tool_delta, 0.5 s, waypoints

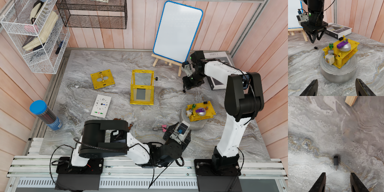R 263 781 567, -11 96 24, 93 2 35, 34. L 194 720 294, 59 16 79, 80 0 -60, 56. Camera 839, 2 84 54, 100 -2 0

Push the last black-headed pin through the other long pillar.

R492497545498500500499 L500500500500500500501
